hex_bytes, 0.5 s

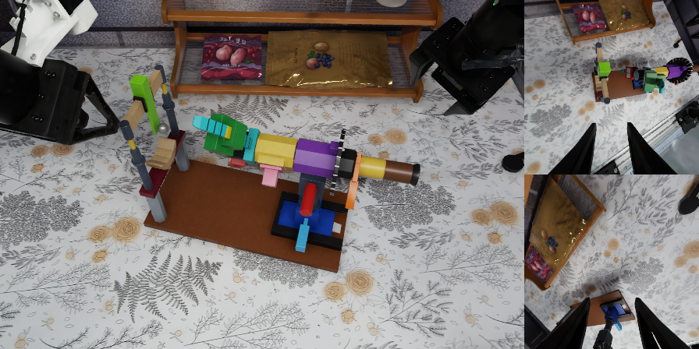R 246 403 439, -7 95 32, 67 28 -69, 60. L -175 323 305, 39 83 41, 89 -23 -39, 43. Camera 590, 1 81 59, 100 -1 0

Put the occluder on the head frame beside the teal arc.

A019AEA53641A179515CC8008008008008008008AB
